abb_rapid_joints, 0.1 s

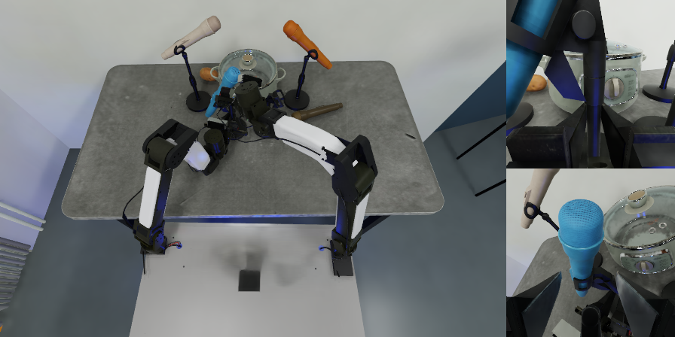R joints 45 106 87 -4 14 38, 437 61 242, 80 44 -41, 21 -84 -50, 64. L joints -30 129 50 79 -16 1, 481 74 93, 97 -25 -3, -25 -97 1, 15. Camera -175 -23 888, 47 1 -88, 1 -100 -1
T_ROB_R: MoveAbsJ [45.4,106.5,86.8,-3.9,14.5,38.4], vmax, fine, tool0;
T_ROB_R: g_MoveTo 63.7;
T_ROB_L: MoveAbsJ [-30.4,128.7,50.2,78.6,-15.6,0.8], vmax, fine, tool0;
T_ROB_L: g_MoveTo 15.4;

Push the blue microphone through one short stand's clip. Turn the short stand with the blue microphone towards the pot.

T_ROB_R: MoveAbsJ [44.4,102.8,87.1,-9.5,19.2,42.7], vmax, fine, tool0;
T_ROB_R: g_MoveTo 64.4;
T_ROB_L: MoveAbsJ [-30.7,125.6,50.0,75.3,-16.4,1.0], vmax, fine, tool0;
T_ROB_L: g_MoveTo 0.0;
